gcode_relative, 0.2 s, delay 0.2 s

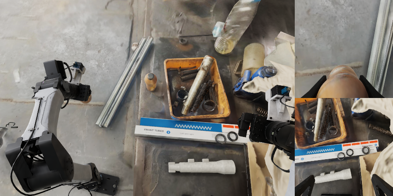R 270 -266 301, 46 1 -89, 3 -100 0, 95. L 335 372 113, 44 0 -90, 2 -100 1, 56. Camera 49 16 820, 41 9 -91, 23 -97 0

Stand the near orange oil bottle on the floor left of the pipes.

T2 G91 G1 X-4.0 Y51.2 Z-2.5 A0.1 B0.0 C5.1 S42.7
